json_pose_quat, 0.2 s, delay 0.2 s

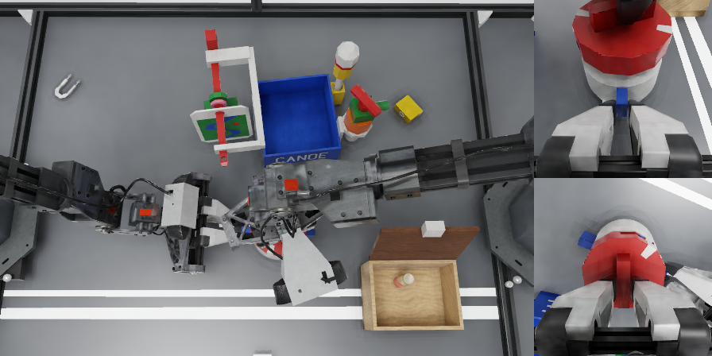R -19 -27 108, 2 0 -100, -37 93 -1, 12. L -14 33 43, -3 -87 -49, -100 4 -1, 10. Camera -158 -16 821, 29 1 -96, 0 -100 -1
{"right": {"position": [-0.019, -0.027, 0.108], "rotation": [0.012, -0.186, 0.982, -0.002], "gripper": 0.012}, "left": {"position": [-0.014, 0.033, 0.043], "rotation": [0.360, 0.598, -0.624, 0.351], "gripper": 0.010}}

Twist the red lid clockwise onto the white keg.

{"right": {"position": [-0.019, -0.024, 0.108], "rotation": [0.009, -0.030, 1.000, -0.003], "gripper": 0.000}, "left": {"gripper": 0.000}}
